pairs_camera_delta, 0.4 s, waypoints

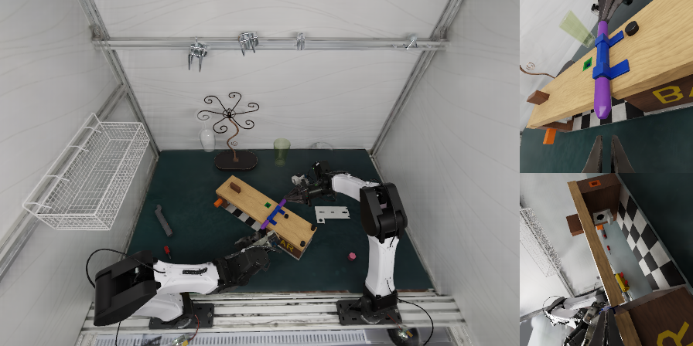R 110 100 924, -95 28 10, 28 76 59, 0. L -11 224 828, 24 -41 88, 59 78 20, 8. Camera 887, 1 -65 -76

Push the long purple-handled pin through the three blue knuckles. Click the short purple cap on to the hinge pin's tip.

R: position x=-1 y=+3 z=-4 rotation rx=-0.9 ry=-0.8 rz=-0.1 | L: position x=+11 y=-12 z=+0 rotation rx=+0.6 ry=+1.6 rz=+0.0 grip=-1
